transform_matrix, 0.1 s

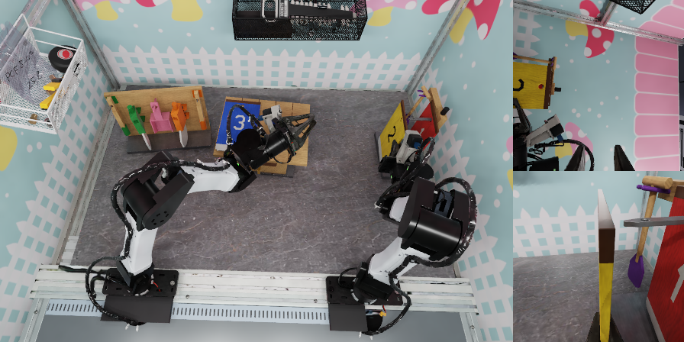R 398 -414 145, 99 -8 -12, -8 -100 -2, 4. L 374 -140 276, 53 -82 24, 6 31 95, 23. Camera -139 -19 922, 48 2 -87, 4 -100 0
right matrix: 0.119 -0.083 0.989 0.398 -0.025 -0.996 -0.080 -0.414 0.993 -0.016 -0.120 0.145; gripper: 0.004
left matrix: 0.849 0.062 0.525 0.374 0.483 0.314 -0.817 -0.140 -0.215 0.947 0.237 0.276; gripper: 0.023

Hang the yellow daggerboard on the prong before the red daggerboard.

right matrix: 0.110 -0.076 0.991 0.401 -0.019 -0.997 -0.074 -0.416 0.994 -0.011 -0.111 0.148; gripper: 0.000
left matrix: 0.850 0.061 0.524 0.374 0.482 0.315 -0.818 -0.140 -0.215 0.947 0.238 0.276; gripper: 0.024
